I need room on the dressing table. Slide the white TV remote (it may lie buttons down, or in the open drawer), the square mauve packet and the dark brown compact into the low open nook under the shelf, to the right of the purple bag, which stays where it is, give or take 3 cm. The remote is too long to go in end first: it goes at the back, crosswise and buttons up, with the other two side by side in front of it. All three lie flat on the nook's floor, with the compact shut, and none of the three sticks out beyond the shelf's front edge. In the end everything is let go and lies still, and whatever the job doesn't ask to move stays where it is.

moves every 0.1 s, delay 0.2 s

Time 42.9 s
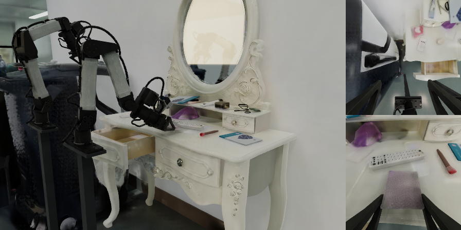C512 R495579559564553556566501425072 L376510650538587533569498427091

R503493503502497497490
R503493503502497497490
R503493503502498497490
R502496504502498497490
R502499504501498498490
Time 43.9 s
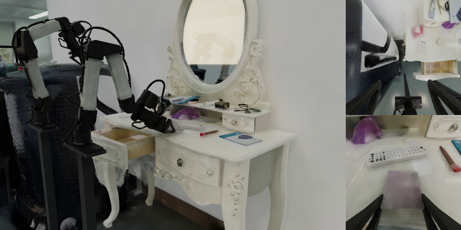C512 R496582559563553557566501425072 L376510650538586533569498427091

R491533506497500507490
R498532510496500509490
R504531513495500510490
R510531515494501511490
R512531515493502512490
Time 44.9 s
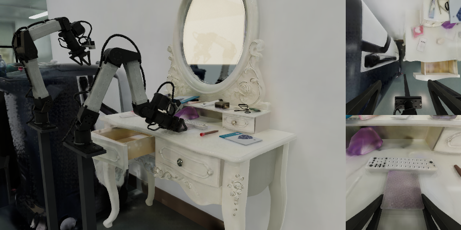C512 R511583575564546562570500428072 L376510650538586533569498427091

R514534513492503513490
R514534513492503513490
R514535513492503513490
R513535513492503513490
R513536513492503512490
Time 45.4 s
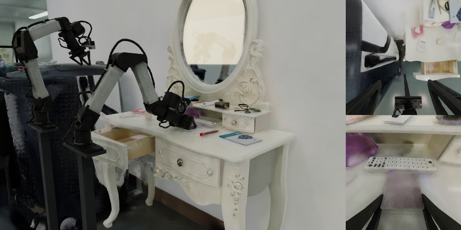C512 R523583585564546562570499428072 L376510650538586533569498427091

R513536514492503512490
R514536514492503512490
R514537514492503513490
R514537514492502513490
R513538513492502513490
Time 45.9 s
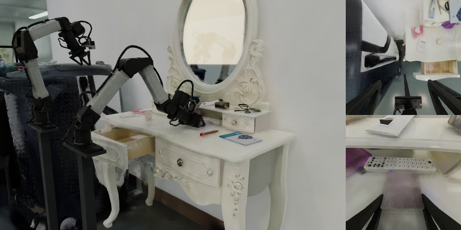C512 R535583595564546561569499428072 L376510650538586533569498427091

R513538513492502513490
R508532510493502511490
R504527507494502510490
R499522504494502509490
R500516505496502507490
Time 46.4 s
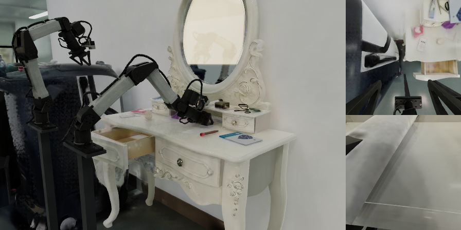C512 R546583603564547561569500428072 L376510650538586533569498427091

R501513505497502505490
R502509505498502504490
R502507505498502503490
R502505505499501503490
R501505504499501503490
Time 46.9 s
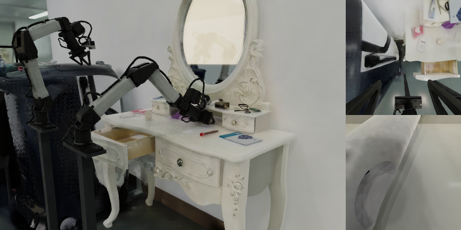C512 R548583605564549560569499427072 L376510650538586533569498427091

R501506503
R500507503
R499508502
R499508502
R499508502
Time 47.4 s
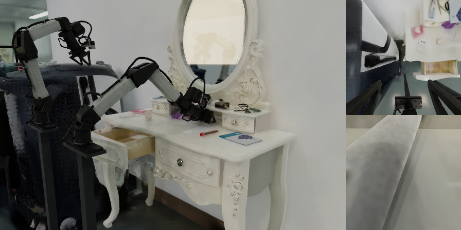C512 R549582606564549560569499427072 L376510650538586533569498427091

R499508502
R499508502
R499508502
R498507502
R498506502
R499504501
R499504501
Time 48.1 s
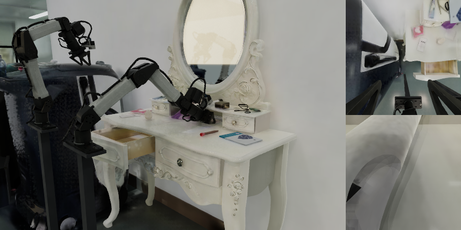C512 R549583606563550559569500427072 L376510650538586533569498427091

R499504501
R499504501
R499504501
R499504501
R499504501500501500522
R499504501500501500522
R499503501500500500515
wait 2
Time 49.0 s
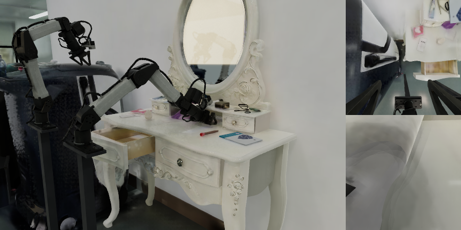C512 R549583607563551559568500427093 L376510650538586533569498427091

hold
R496499495
R492497491
R480493480
R470488469
R464481460
R466474459
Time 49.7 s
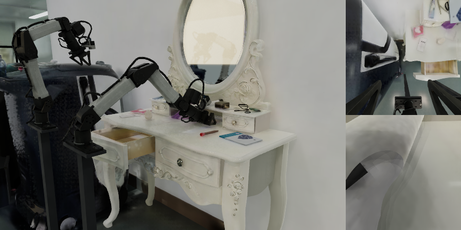C512 R546583605564549559568500427093 L376510650538586533569498427091

R480460459
R492446461502499497500
R505431465503498496500
R507427468502497496500
R513434474501496497500
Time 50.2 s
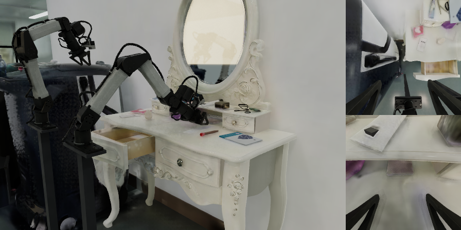C512 R537578591563553556566501424093 L376510650538586533569498427091

R519440480501495498500
R524448488500495498494
R526455491500495499494
R522469495499495501495
R517487496498494504500
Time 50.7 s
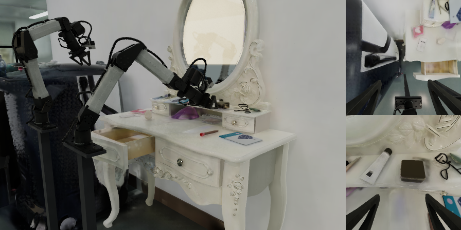C512 R548555582567548556564500423089 L376510650538586533569498427091

R508506495497495506500
R502511494496495506500
R497508494497496505500
R497501496498496502500
R497497496499496501500
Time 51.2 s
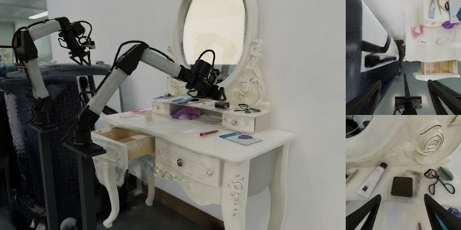C512 R556549582566549557565500424086 L376510650538586533569498427091

R497496496500496500500
R497496496500496500500
R498497496500496500500
R498497496500496500500
R498497496500497500500
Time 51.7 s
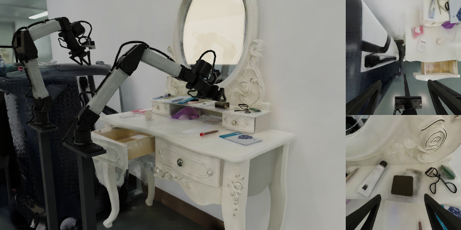C512 R555550582565550557566501424086 L376510650538586533569498427091

R498497496500497500500
R498497495500497500500
R498497495499497500500
R498497495499497500500
R498497495500497500500
R499496496500497499500
R499496496500497499500
R499496495500497499500
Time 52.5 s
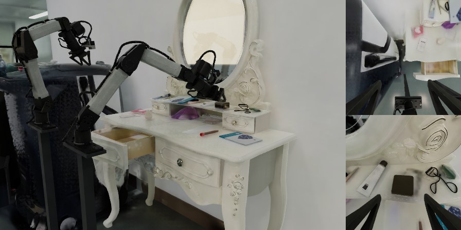C512 R555550582565551557566501425086 L376510650538586533569498427091

R499496496500497499500
R499496496500497499500
R499496495500497499500
R499496496500497499500
R499496496500497499500
R499496496500497499500
R499496496500497499500
R499496495500497499500
R499496496500497499500
R498497497
R498497499
R497497500
R497497500
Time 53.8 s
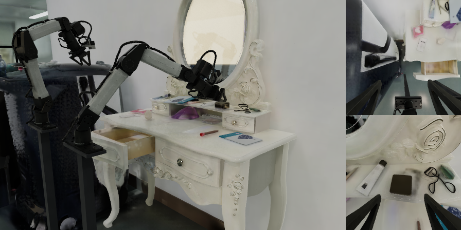C512 R556550581564550558567501425086 L376510650538586533569498427091

R497497500
R499499501500500500500
R501502503500501500500
R507509507500505500500
R512516511500508500500
R514521511499510500500
R512521511500510500500
R508516507500508499500
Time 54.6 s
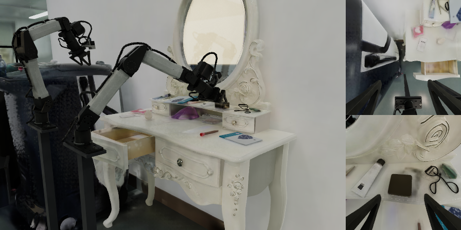C512 R557554582564552556565501424086 L376510650538586533569498427091

R508510502501506498500
R506508499501506499500
R504514499501505500500
R502518499500504501500
R501522498500504502500
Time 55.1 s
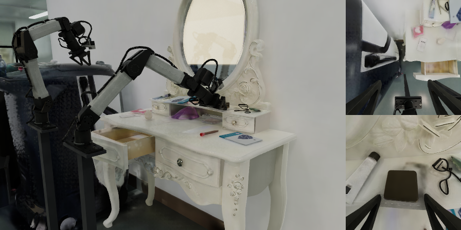C512 R558560584566554553562501422086 L376510650538586533569498427091

R499525498499504503500
R497527497498504504500
R496528497498504505500
R496529496498504506500
R495529496498504506500
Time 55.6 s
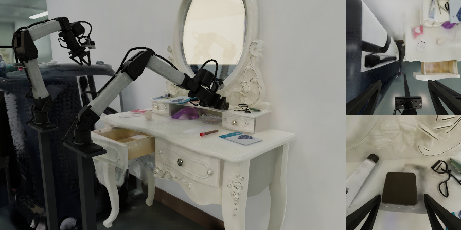C512 R559560585567552553562500421086 L376510650538586533569498427091

R495529496498504506500
R495529496498504506500
R495529496498504506500
R495529496498504506462
R495529496498504506462
R494529496497504506481
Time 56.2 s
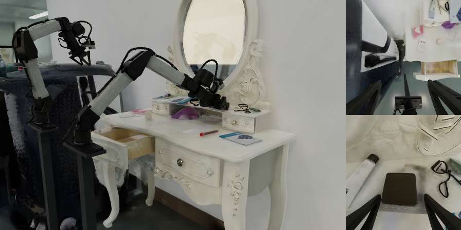C512 R559560585567551553562500421077 L376510650538586533569498427091

R494529496497504506491
R494529496497504506491
R494529496497504507491
R494525496498503506490
R494520496498503506490
R495509495498503504490
R495497495499503503490
R495484495500503502490
R495471495500503501490
R486466492500502500490
R478461488501501499490
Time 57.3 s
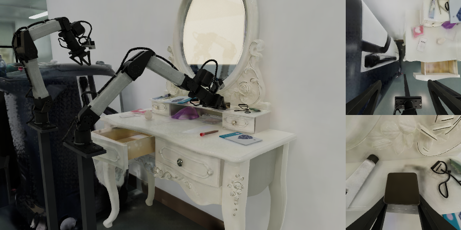C512 R559560585568551553562500421057 L376510650538586533569498427091

R462464482502499498490
R452468480502496496490
R449472482503494494490
R454472487504493491490
R460478498505494490490
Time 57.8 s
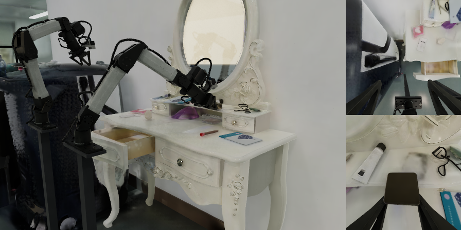C512 R546560579562558552563503422057 L376510650538586533569498427091

R464481508505495489490
R469487522506496488490
R471491534506497488490
R473494540506498489490
R477495538506502489490
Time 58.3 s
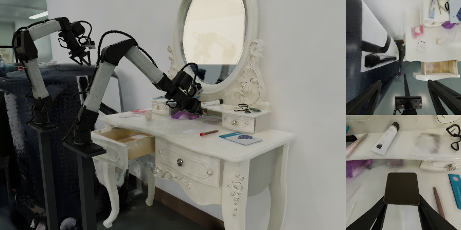C512 R528566578558559556567504426057 L376510650538586533569498427091

R482498531506504490490
R485503527505506491490
R488506522505506493490
R489510519504507495490
R492508514504506495490
